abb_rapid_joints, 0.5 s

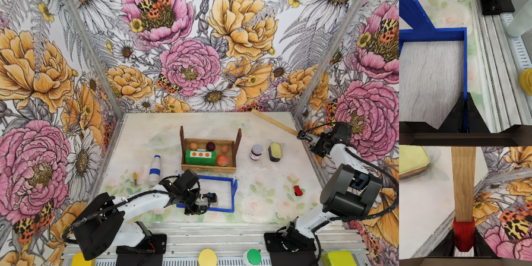R joints -31 96 70 -23 -11 -82, 404 -508 144, 65 -17 -74, 59 -50 63, 30. L joints -47 76 34 -22 31 40, 124 44 59, -12 -63 -77, -99 10 6, 5. Camera -126 71 889, 63 -1 -78, -1 -100 0
T_ROB_R: MoveAbsJ [-30.5,95.6,70.2,-23.4,-10.8,-82.4], vmax, fine, tool0;
T_ROB_R: g_MoveTo 29.9;
T_ROB_L: MoveAbsJ [-47.1,75.6,34.4,-22.2,30.6,40.0], vmax, fine, tool0;
T_ROB_L: g_MoveTo 4.8;

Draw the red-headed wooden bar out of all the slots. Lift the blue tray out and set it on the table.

T_ROB_R: MoveAbsJ [-26.5,113.1,91.8,-51.7,-3.5,-68.4], vmax, fine, tool0;
T_ROB_R: g_MoveTo 0.0;
T_ROB_L: MoveAbsJ [-47.6,83.2,29.1,-5.4,27.5,38.7], vmax, fine, tool0;
T_ROB_L: g_MoveTo 0.0;
